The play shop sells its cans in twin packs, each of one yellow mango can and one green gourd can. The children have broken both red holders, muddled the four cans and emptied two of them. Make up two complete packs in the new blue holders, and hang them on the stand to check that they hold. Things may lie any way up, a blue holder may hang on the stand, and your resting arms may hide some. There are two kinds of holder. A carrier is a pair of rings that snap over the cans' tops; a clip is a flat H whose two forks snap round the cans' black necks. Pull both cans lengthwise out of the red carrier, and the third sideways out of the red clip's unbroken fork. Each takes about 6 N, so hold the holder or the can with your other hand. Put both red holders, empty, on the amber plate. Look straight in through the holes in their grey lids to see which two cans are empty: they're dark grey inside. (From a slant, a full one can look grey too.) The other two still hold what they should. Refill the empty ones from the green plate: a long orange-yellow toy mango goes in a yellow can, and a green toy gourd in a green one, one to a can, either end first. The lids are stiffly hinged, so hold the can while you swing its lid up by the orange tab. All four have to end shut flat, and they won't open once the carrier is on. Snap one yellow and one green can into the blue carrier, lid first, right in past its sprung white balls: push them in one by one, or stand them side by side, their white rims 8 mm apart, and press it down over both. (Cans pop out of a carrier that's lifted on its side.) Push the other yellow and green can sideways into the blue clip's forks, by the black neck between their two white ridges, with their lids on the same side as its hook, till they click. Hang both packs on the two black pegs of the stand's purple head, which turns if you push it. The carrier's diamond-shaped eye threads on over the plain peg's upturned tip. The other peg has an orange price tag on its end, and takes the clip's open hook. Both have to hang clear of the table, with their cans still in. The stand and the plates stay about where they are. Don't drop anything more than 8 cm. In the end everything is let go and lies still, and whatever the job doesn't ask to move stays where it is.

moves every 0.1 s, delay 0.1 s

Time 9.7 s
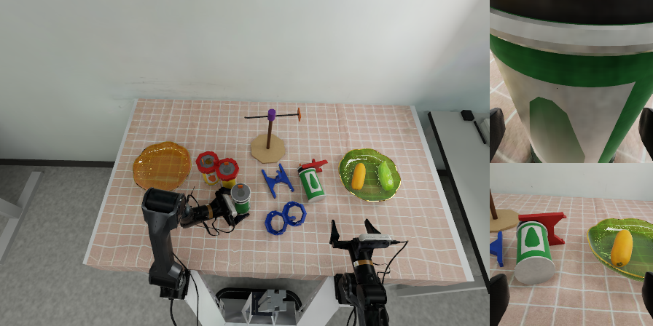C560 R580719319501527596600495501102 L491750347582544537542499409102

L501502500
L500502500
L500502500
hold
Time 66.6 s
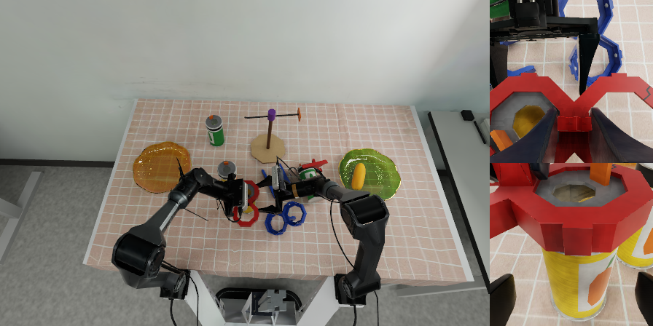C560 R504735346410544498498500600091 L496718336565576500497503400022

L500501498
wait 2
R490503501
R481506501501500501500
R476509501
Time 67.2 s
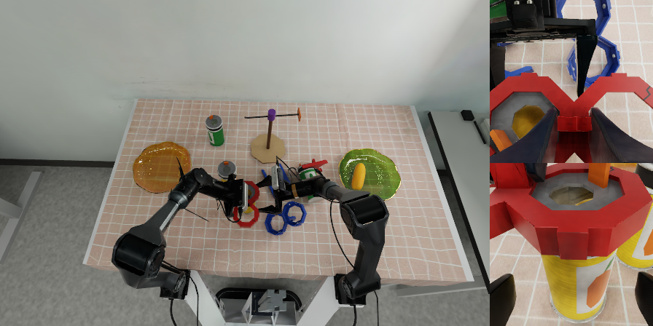C560 R504734346410544498498500600091 L496718336565576499496502400022

R476513503
R478514505
R479515505
R487512505
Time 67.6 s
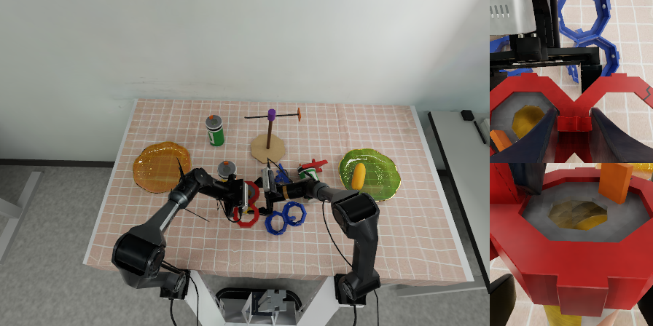C560 R495737345409542497497500600091 L496718335565576499497502400022

R494509505
R498506506
R499505506
R500505506
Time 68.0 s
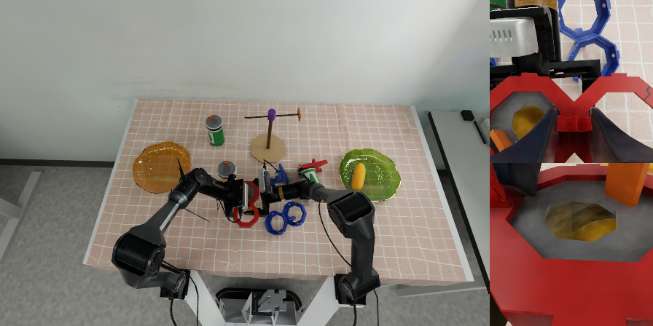C560 R492738345409542497497499600091 L496718335564577499497502400022

R500505504
R500503503
hold
hold
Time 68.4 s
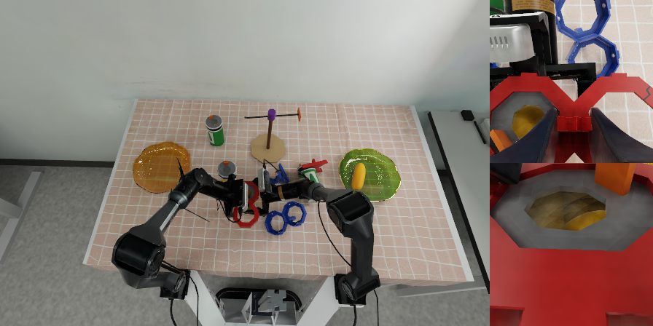C560 R492739346410544498498499600091 L496718335564577499497502400022

hold
hold
R500500500500500500460
R500500499500500500460
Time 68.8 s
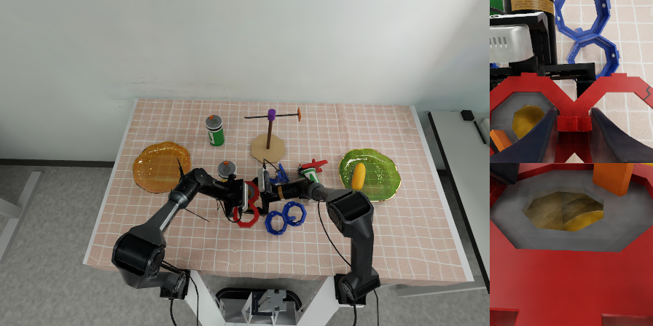C560 R492739346410544498498499600084 L496718335564577499497502400022

R500500499500500500460
R501500500500500500460
R501500500500500500460
R500500500500500500460
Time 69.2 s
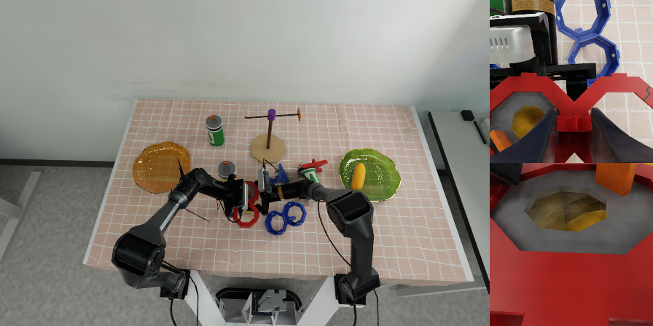C560 R492739346410543498497499600067 L496718335564577499496502400022

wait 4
R502505499499500499490 L501496501502501499490
R503509499499500498490 L502491503504501498490
R504513498498500497490 L502487504505501497490
R505516497498500496490 L502482505506501496490
R505516497498500496490 L501479506507500496490
R505515497498500496490 L501477506507500496490
R505515498498500496490 L500476506506500496490
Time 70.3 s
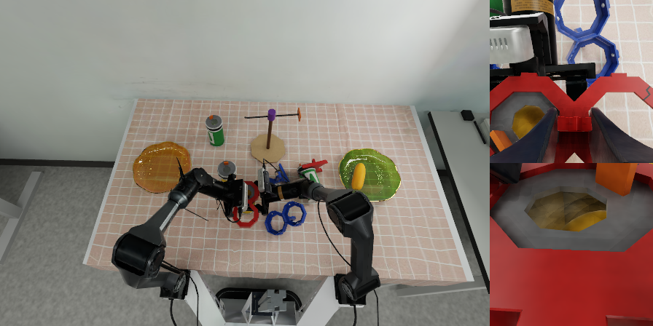C560 R492739346410543498497499600067 L496718335564577499496502400022

R505515498498500496490 L500475505506500497490
R505515498497501496490 L499475504505500497490
R505515498497501496490 L497476503504499498490
R504512498499500497490 L494484501501499500490
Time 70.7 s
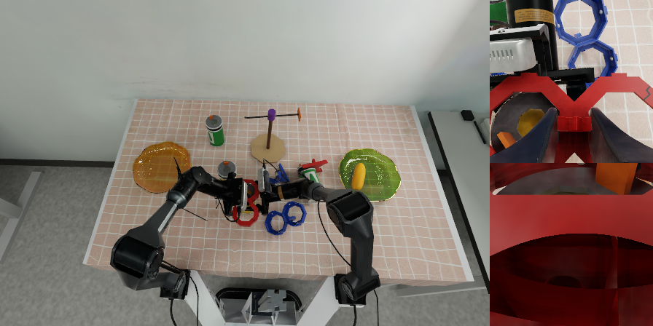C560 R492739346410543498498499600067 L496714335566576499494504400022

R503508497 L490490500499498501490
R502504498500499499490 L489489501499498501490
R500500499500499500490 L489487501
R500497499501499501490 L490480502
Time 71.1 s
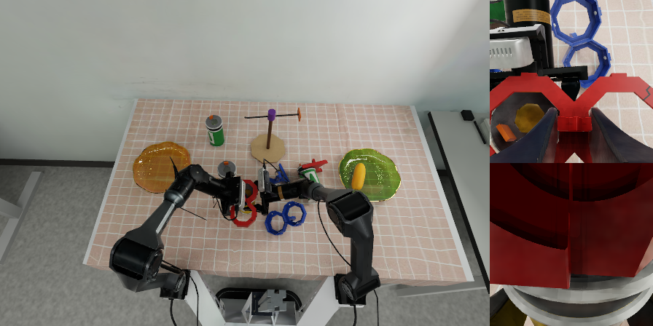C560 R492739346410543498498500600067 L494712334564576497494501400022

R499496500 L490474503503498500490
R500497500 L493478504503498500490
R500497500 L495486503
R500497500 L497492503
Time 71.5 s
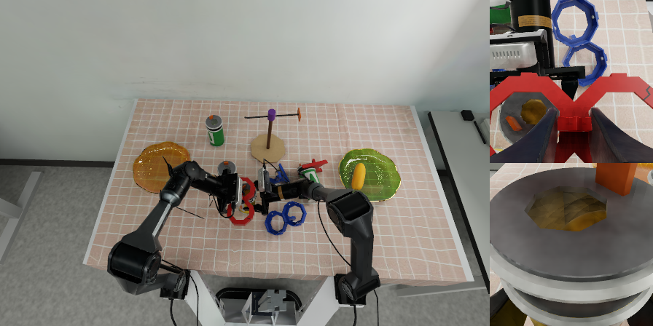C560 R492739346410543498498500600067 L492707334564577497495500400022

R500497500 L497493504
R500497500 L497493504
R500497500 L497493504
R500497500 L498494504
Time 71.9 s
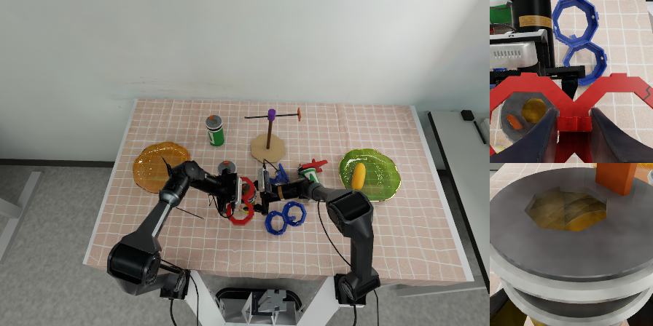C560 R492739346410543498498500600067 L491706334564577498495501400022

R500497500 L499497503
R500497500 L500498502
R500498500
R500498500
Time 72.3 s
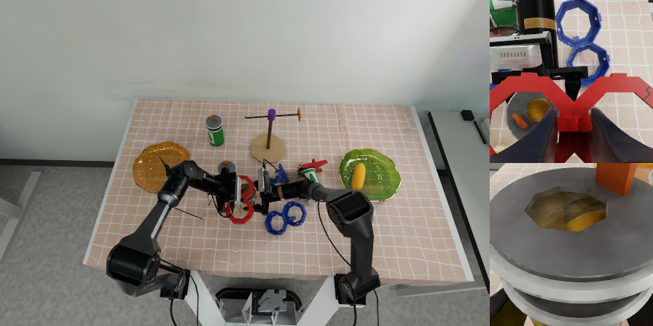C560 R492739346410543498498500600067 L491705335564576499496502400022

R500498500
R500498500
R500498501500500501532 L489502510500494501490
R500498501500500501532 L478503519499487501490
R512492501500500501526 L461505530498478502490
R523485501500501501507 L449508537498471502490
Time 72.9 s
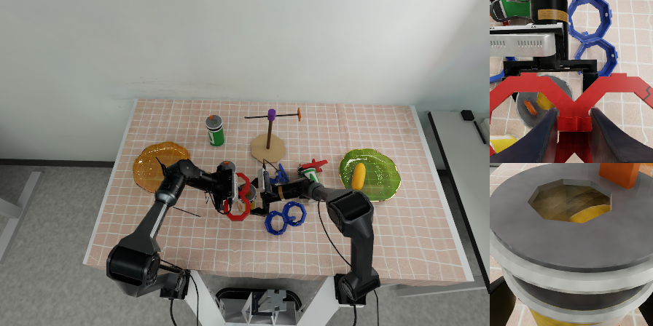C560 R493740346410545498497499600091 L488705337564577502501502400022

R534480509501507500500 L440512540498467502490
R539475516502512499500 L436515540498465503490
R542476527504521496500 L434521537497465503490
R546480535505529493500 L434525534496466502490
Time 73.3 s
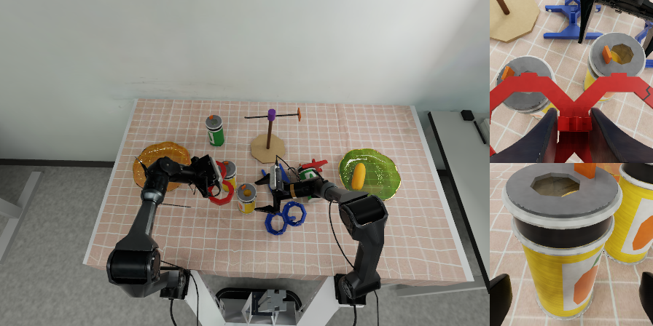C560 R505736349412548507505495600097 L468707353556578527541502409022

R546483544506534492500 L432530531496467501490
R545483550506537493500 L432533530495467501490
R543483555506538494500 L431533529497468499490
R542483558505539494500 L431532529499468498490
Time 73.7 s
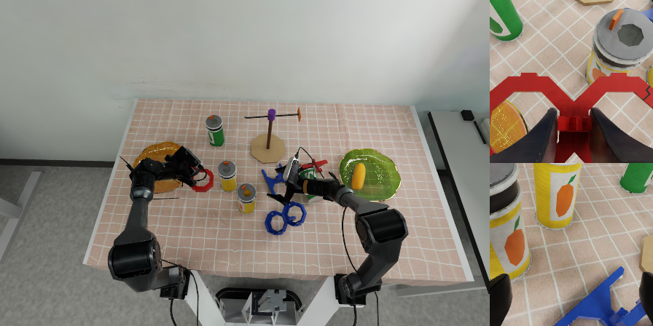C560 R521731363427556540539485591097 L446714366540580544572502431022

R541485554503538493500 L431531527500470497490
R540485549501538493500 L432530526502471496490
R538487535496536494500 L433531521502472497490
R536491523491535495500 L433530517502474498490
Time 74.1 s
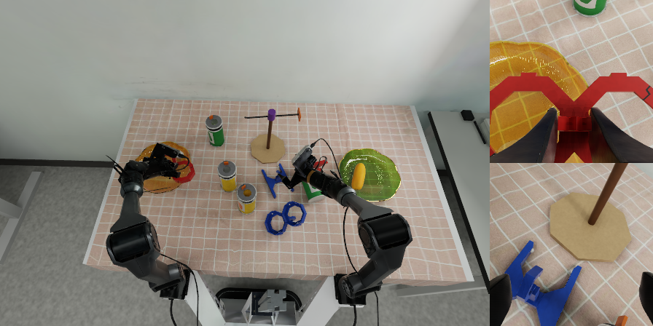C560 R537730379459562567571476566097 L423722376524579557591501460022

R530494511490531498500 L449534509501481499490
R517497499488522501500 L471525504500490499490
R514501489483521502500 L482528501499493500490
R513506481477520500500 L492533499499497499490
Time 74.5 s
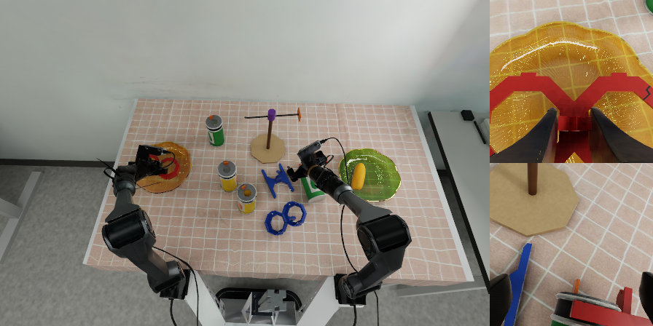C560 R548730382484571569586476544098 L407729380513577563598501479022

R515510476472521499500 L496540498
R518512475469517497500 L498536497
R521515475466513496500 L500529497
R518514473465509498500 L501520497
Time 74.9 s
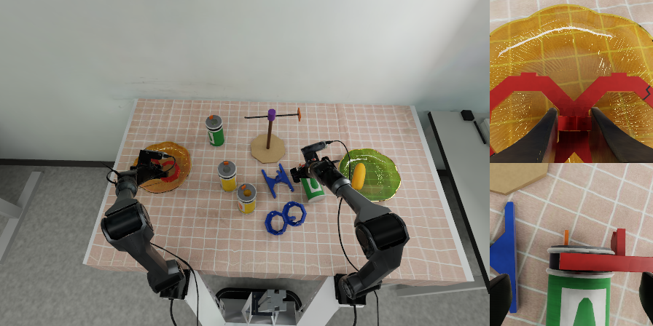C560 R555734374502590543595485528098 L405739381511576563598501482022

R516511472465506500500 L502514496
R508505476471503502500 L502510496
R502501480477501504500 L502510495
R498499488487501504500 L503510495
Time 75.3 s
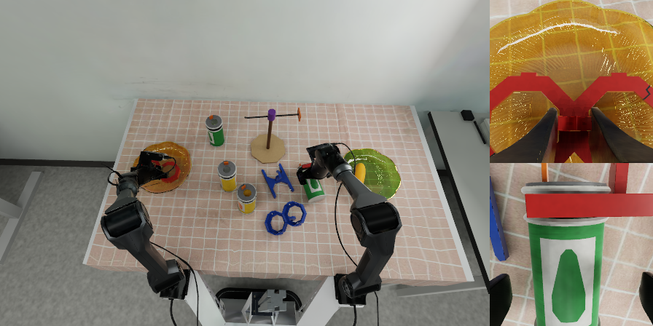C560 R561737366505600507596494526098 L405740381511576564598501482022

R496498495494501503500 L503510495
R495498500 L502508496
R495499503 L501505498
R495499503 L501502499
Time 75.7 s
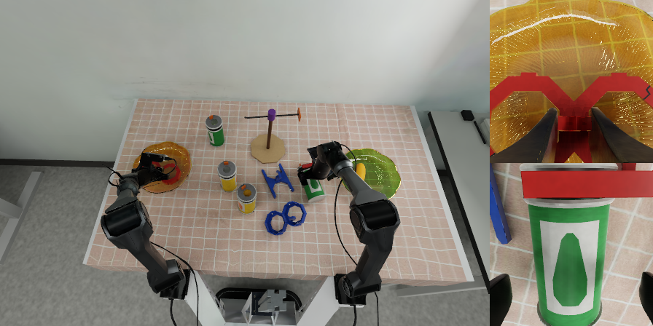C560 R561737363503600499597497526098 L405742380511577563598500482022

R495499503
R496499502
R497499501
R498500501
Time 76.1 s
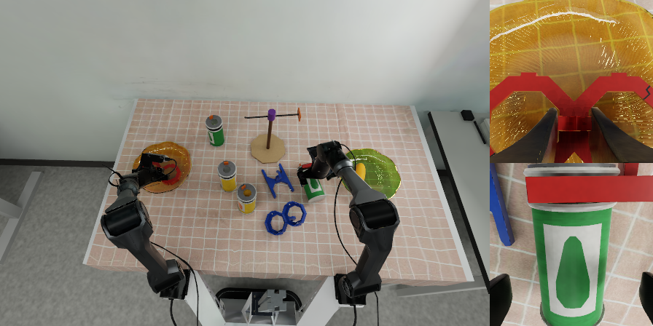C560 R561737364502600499597498525098 L405743380511577562598500482022

hold
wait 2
R500509497497500499500
R501518494494501498500
R501524494494501499500
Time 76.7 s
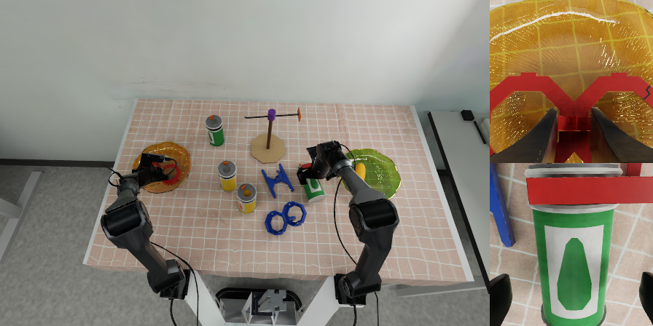C560 R560738364502600498597499525098 L405743380511577562598500482022

R501525494496501499500
R501525495
R500525497
R500517499
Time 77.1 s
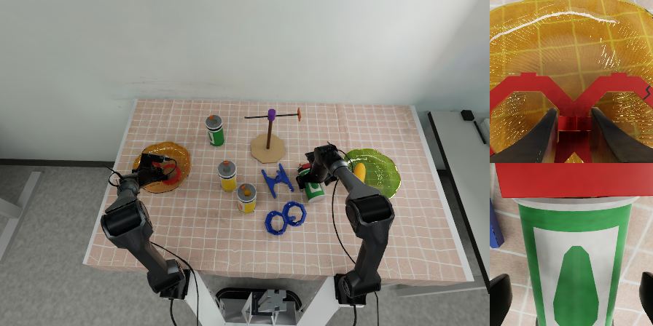C560 R561746362503600492597499525098 L405743380511577562598500482022

R500510499
R500504500
R500503499
R500502499
